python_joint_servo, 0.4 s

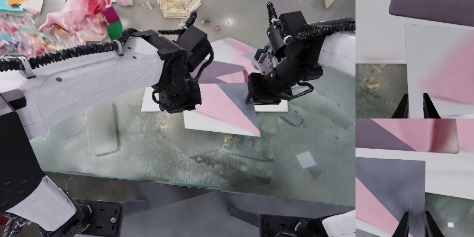R joints 14 105 74 -55 -11 10, 330 -163 71, 2 21 -98, 8 -98 -21, 20. L joints -38 110 81 -51 6 -47, 300 25 70, 6 -18 -98, 15 -97 18, 20. Camera 71 9 556, 37 7 -93, 7 -100 -5
right.servo_j([0.246, 1.835, 1.296, -0.954, -0.196, 0.179])
right.gripper.move(0.020)
left.servo_j([-0.657, 1.927, 1.413, -0.898, 0.102, -0.829])
left.gripper.move(0.020)

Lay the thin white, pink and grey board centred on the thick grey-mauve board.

right.servo_j([0.217, 2.088, 1.604, -1.046, -0.232, 0.131])
left.servo_j([-0.557, 2.153, 1.692, -0.959, 0.165, -0.687])
